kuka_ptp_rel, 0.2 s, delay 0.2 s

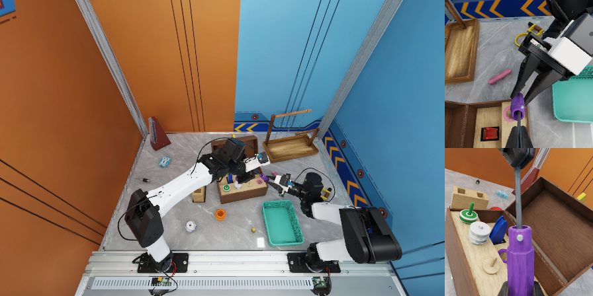R joints 4 81 21 50 -57 -35, 302 -140 158, 47 88 -10, 81 -38 44, 19. L joints -46 96 86 -31 24 30, 283 -79 245, 19 -78 -59, -98 -13 -15, 2. Camera -127 59 879, 65 1 -76, 0 -100 -1

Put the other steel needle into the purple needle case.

R: GRIP(0.0)
L: PTP_REL {A1 -0.18, A2 0.50, A3 -0.47, A4 0.99, A5 -0.11, A6 -0.12}
L: GRIP(0.0)
